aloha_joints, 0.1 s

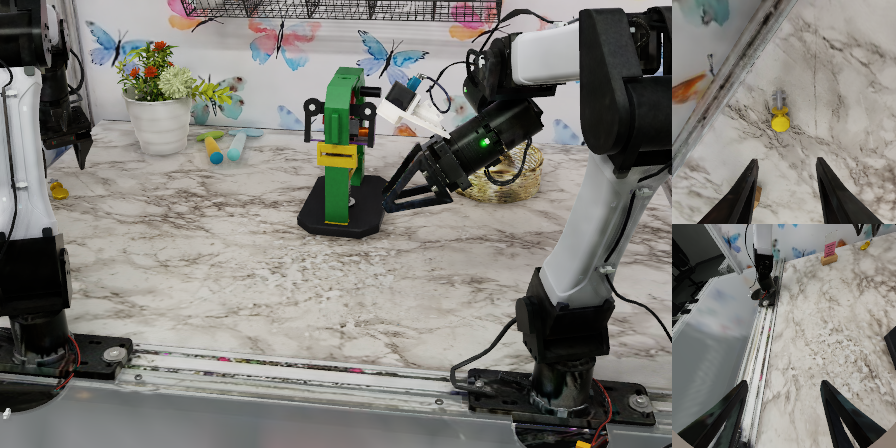R joints 18 74 52 -62 -55 -62, 150 -102 178, -22 80 -55, 96 7 -28, 74. L joints 20 116 90 -50 -2 -19, 405 463 68, 20 13 -97, 63 -78 2, 54. Camera -722 -154 617, 87 12 -48, 14 -99 0
[0.345, 2.016, 1.564, -0.874, -0.044, -0.334, 0.58, 0.314, 1.287, 0.912, -1.090, -0.966, -1.079, 0.80]

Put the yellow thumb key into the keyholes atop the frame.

[0.383, 2.089, 1.663, -0.924, -0.020, -0.330, 0.58, 0.314, 1.287, 0.912, -1.090, -0.966, -1.079, 0.80]
